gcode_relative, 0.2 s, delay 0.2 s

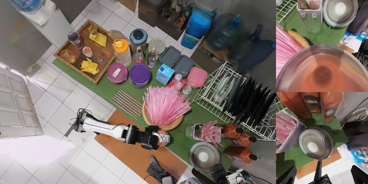R 225 -481 313, 40 -19 -90, -46 -89 -2, 95. L 190 -121 247, 35 -57 -75, -86 -51 -1, 79. Camera 156 2 1264, 17 12 -98, 58 -81 0

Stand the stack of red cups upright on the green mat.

T2 G91 G1 X10.3 Y-43.6 Z-19.6 A0.1 B-0.1 C0.9 S73.6
